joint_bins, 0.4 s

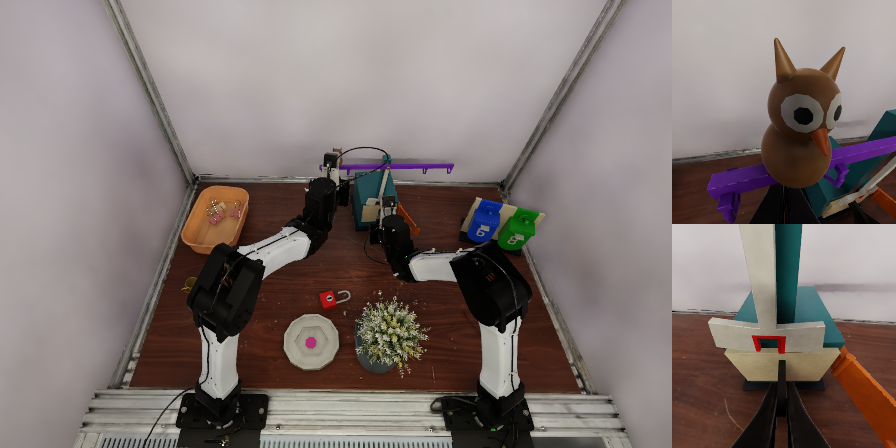R joints 30 118 63 33 22 9, 506 -86 92, 92 10 -37, 10 -99 0, 7. L joints -31 111 78 29 -21 -1, 529 57 255, 98 -17 -8, -17 -99 0, 0. Camera -147 63 894, 62 -1 -79, 0 -100 2

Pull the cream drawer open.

128 128 128 128 128 128 7 128 128 128 129 128 128 0
